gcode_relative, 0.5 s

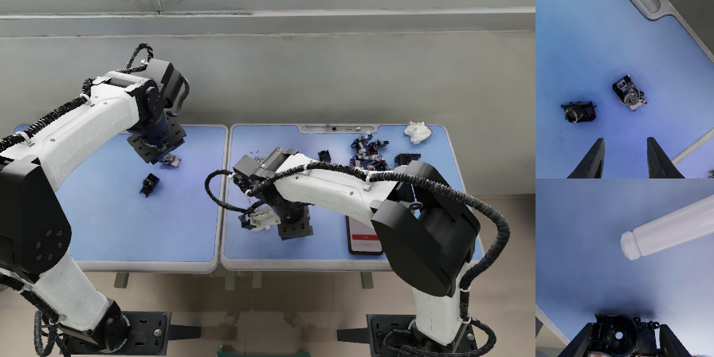R 232 -70 16, 2 -28 -96, 99 11 -1, 56. L 376 247 91, 18 18 -97, 70 -71 0, 37. Camera 2 -1 703, 45 1 -89, 1 -100 0

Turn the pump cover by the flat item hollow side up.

T1 G91 G1 X8.4 Y11.9 Z22.0 A16.0 B0.5 C-1.6 S48.8
T2 G91 G1 X0.3 Y0.2 Z-0.2 A0.0 B0.0 C0.0 S37.1
